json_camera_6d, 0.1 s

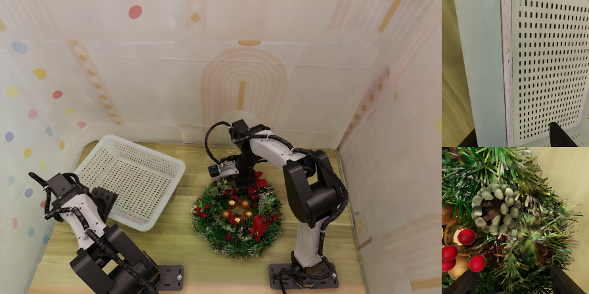R 51 121 932, -25 63 73, -24 -77 59, 68. L -358 192 857, 0 21 98, 37 -91 20, 60. Camera 909, -1 -55 -83
{"right": {"position": [0.051, 0.121, 0.932], "rotation": [-0.939, 0.028, -0.342, -0.238, -0.772, 0.589], "gripper": 0.068}, "left": {"position": [-0.358, 0.192, 0.857], "rotation": [-0.930, -0.361, 0.074, 0.368, -0.909, 0.197], "gripper": 0.060}}

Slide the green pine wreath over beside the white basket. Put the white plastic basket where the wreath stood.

{"right": {"position": [0.042, 0.124, 0.953], "rotation": [-0.942, 0.015, -0.335, -0.213, -0.798, 0.564], "gripper": 0.067}, "left": {"position": [-0.364, 0.191, 0.864], "rotation": [-0.928, -0.367, 0.059, 0.371, -0.904, 0.211], "gripper": 0.060}}
